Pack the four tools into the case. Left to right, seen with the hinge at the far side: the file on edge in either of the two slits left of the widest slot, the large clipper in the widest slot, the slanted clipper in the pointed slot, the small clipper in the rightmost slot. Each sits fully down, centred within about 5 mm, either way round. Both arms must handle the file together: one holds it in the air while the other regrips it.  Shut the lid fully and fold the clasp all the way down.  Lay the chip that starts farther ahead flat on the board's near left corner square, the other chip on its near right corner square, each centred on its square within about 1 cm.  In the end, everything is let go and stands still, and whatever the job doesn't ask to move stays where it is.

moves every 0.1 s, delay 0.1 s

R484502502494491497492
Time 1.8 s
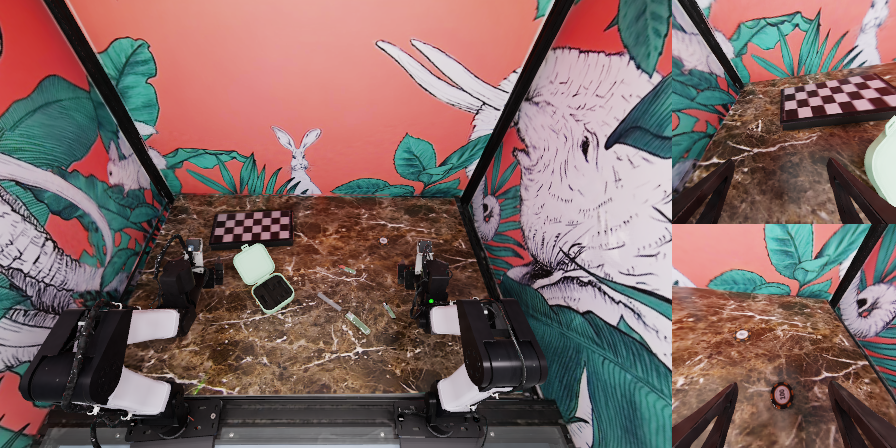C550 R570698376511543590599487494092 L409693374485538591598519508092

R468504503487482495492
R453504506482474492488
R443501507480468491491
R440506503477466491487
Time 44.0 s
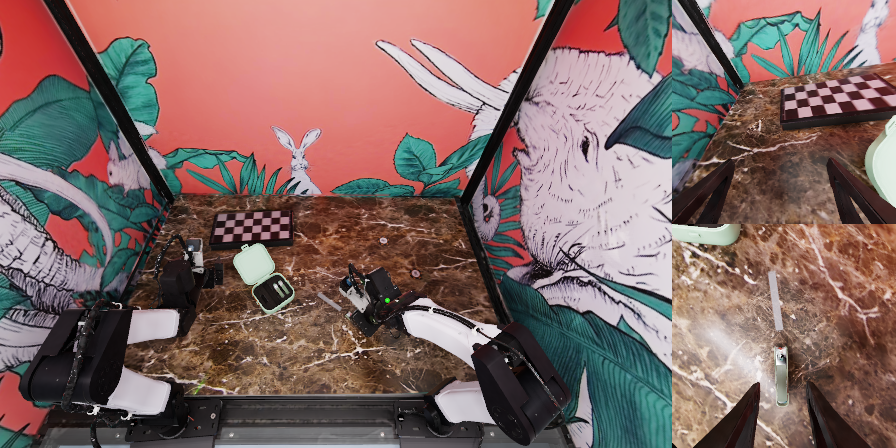C550 R522708336468590530569501573046 L409693374485538591598519508092

hold
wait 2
R498504501
R495510502
R495514501
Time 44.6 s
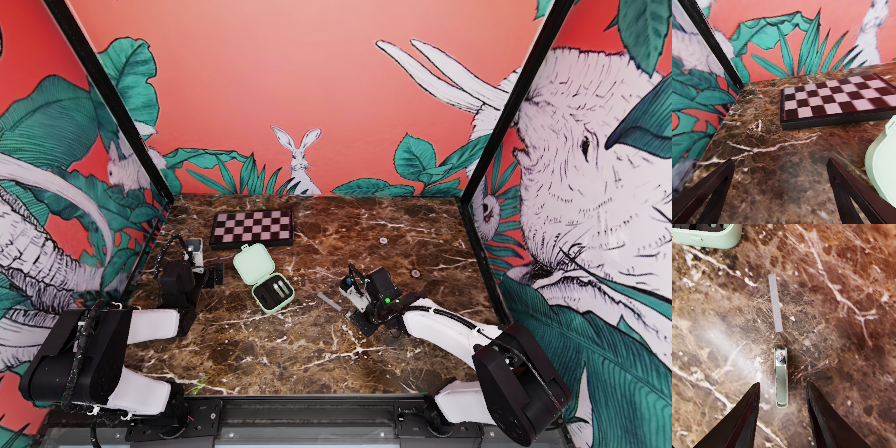C550 R522708337467589531569500573046 L409693374485538591598519508092

R496516501
R497514501
R497512501
R497511501
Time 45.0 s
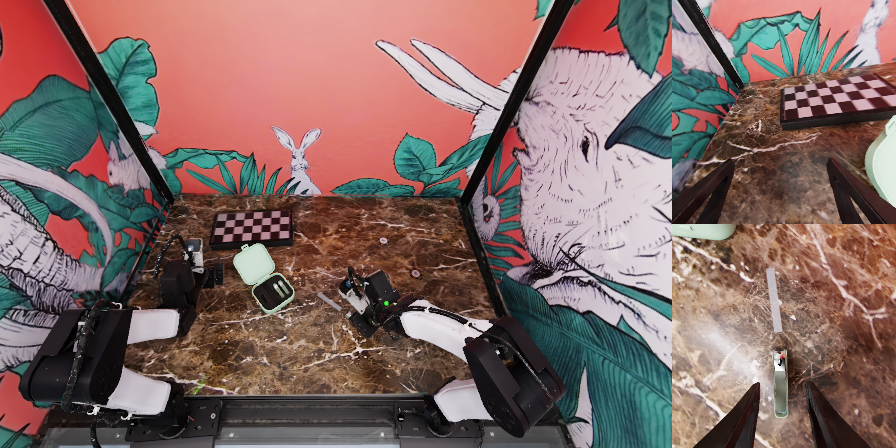C550 R522712337467589531569500573046 L409693374485538591598519508092

R497512500
R498510500
R498507499
R498505499
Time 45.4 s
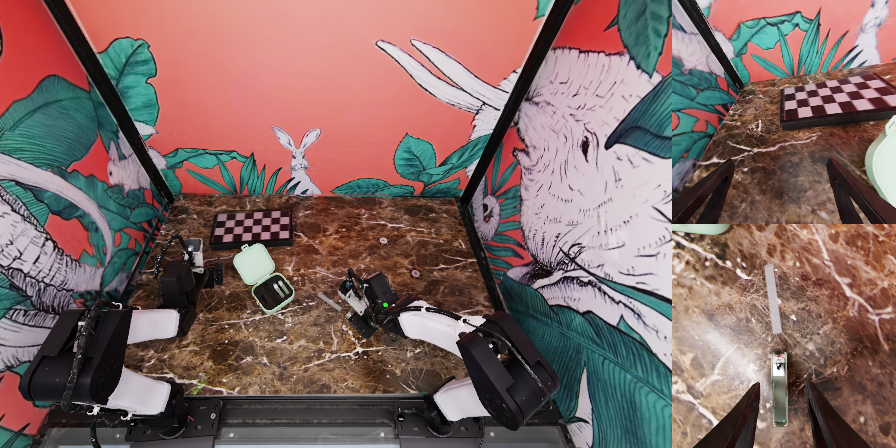C550 R522714337467589532569500573046 L409693374485538591598519508092

R498504499
R499505498
R499505498
R499505498
R499505497
R499505497
R499505497
R499505497
R499505498
R499505498
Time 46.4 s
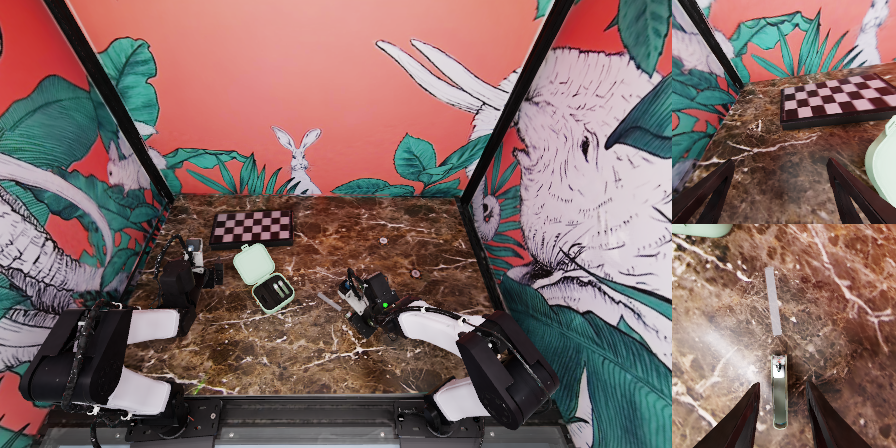C550 R521714338466589532568500573046 L409693374485538591598519508092

R500503499
hold
hold
R500501500499501500495
R500501499499501500495
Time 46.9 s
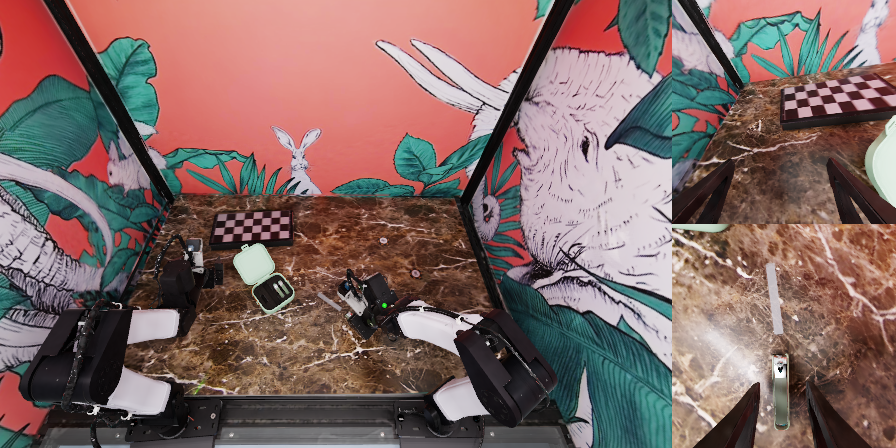C550 R521715337467589531568500573045 L409693374485538591598519508092

R500501500499501500490
R500501500499501500490
R500501500499500500490
R500501500499500500490
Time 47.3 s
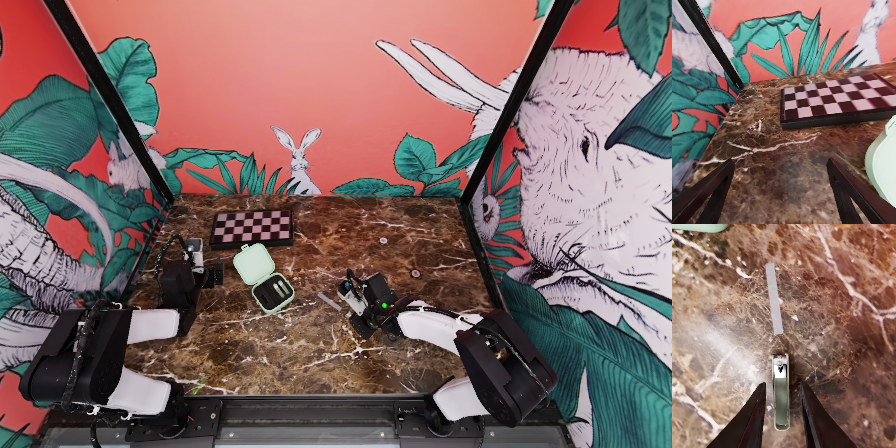C550 R521715337467589531569500573032 L409693374485538591598519508092

R500501500499500500490
R500501500500500500490
R500501500500500500490
R500501500500500500490
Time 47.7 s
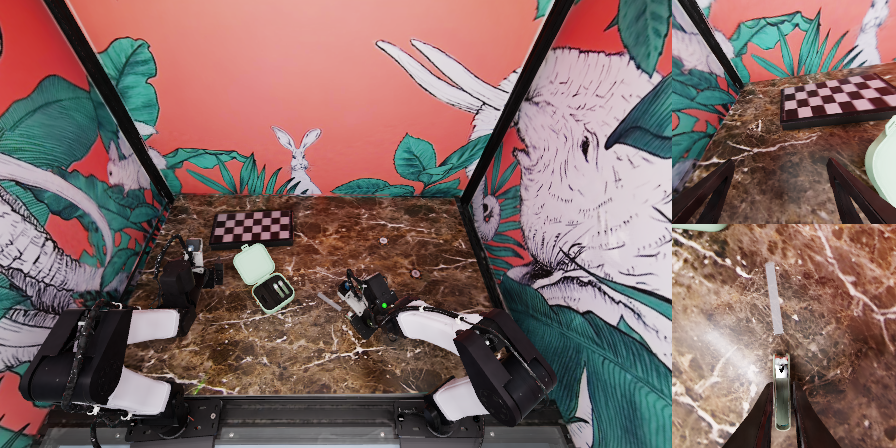C550 R521715337467589531569500573018 L409693374485538591598519508092

R500501499499500500492
R500501499499500500494
R501501499499500500495
R501501499499501499495
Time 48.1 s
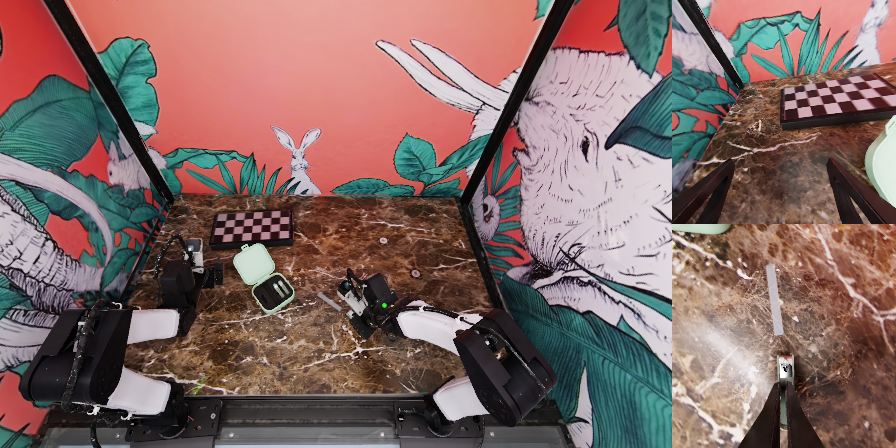C550 R521715337466589531569500573003 L409693374485538591598519508092

hold
hold
hold
hold
R501501499500500499505
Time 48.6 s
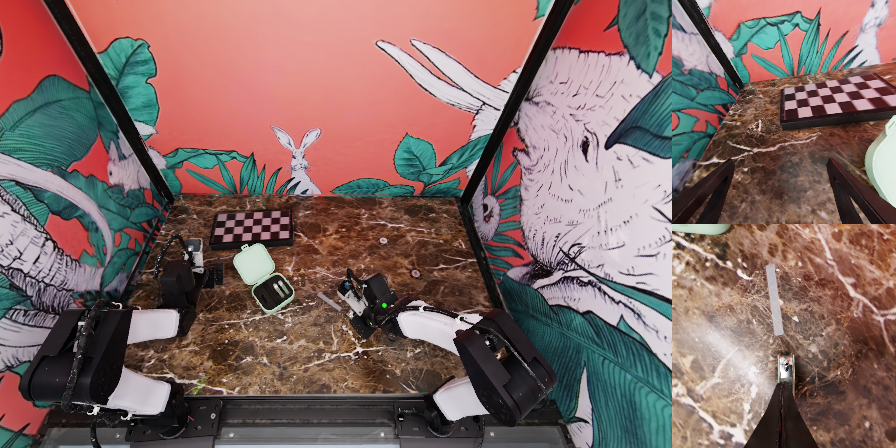C550 R521715337466589531569501573000 L409693374485538591598519508092

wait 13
R500498500500500501500
R500495501501500501500
R499492502502500502522
R499490503503500502522
R499490503503500502536
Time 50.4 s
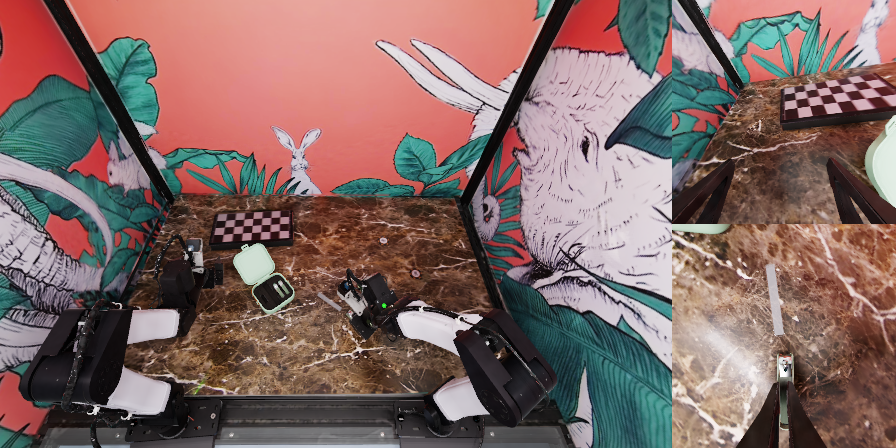C550 R521715337467589531569500573014 L409693374485538591598519508092

R498491504503500502523
R498492505503500502512
R497492505503500502500
R497492505503500503500
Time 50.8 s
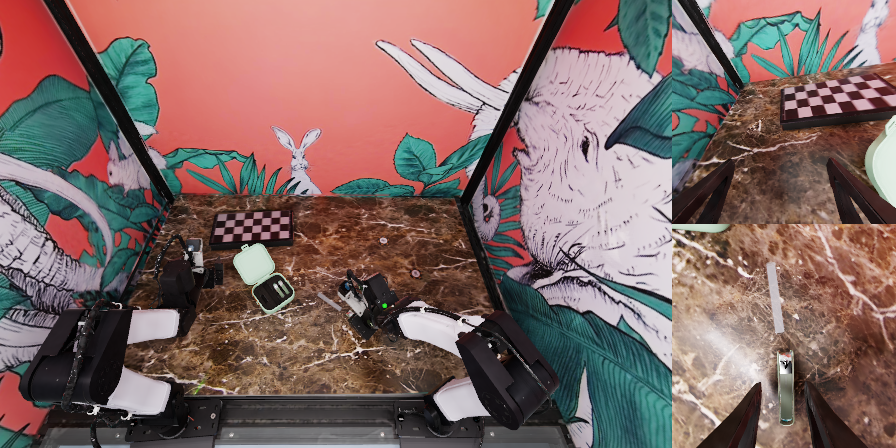C550 R521714337467589531569500573043 L409693374485538591598519508092

R497492506504500503500
R497492506504500503500
R497491506504500503500
R496490507504500503500
R496490507504500503500
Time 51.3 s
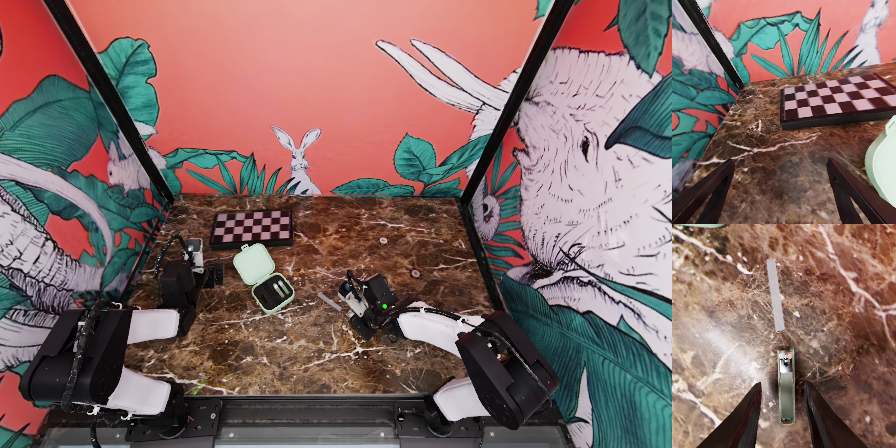C550 R522715336467589530569501573043 L409693374485538591598519508092

R496490507504500503500
R496490507504500503500
R496490507504500503500
R496491507504500503500
R497493506503500502500
R497496505
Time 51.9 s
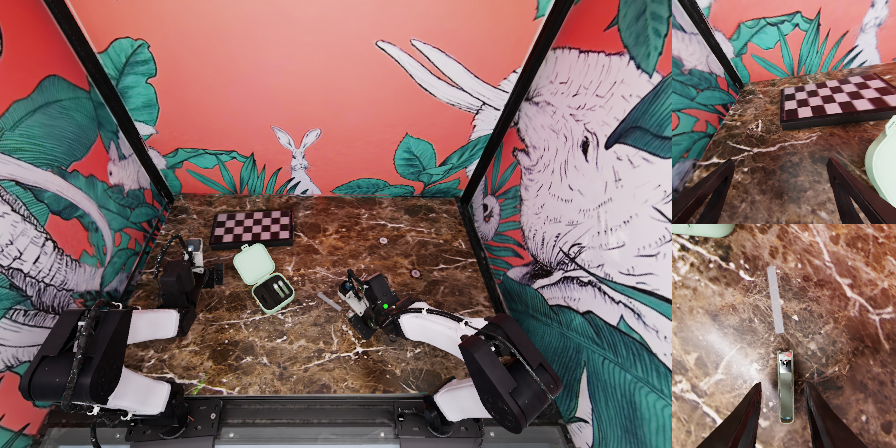C550 R521713337466589532569500573043 L409693374485538591598519508092

R498497504
R498497504
R498497504
R498497504
R498497504
R498497504
R498497503
R498498502
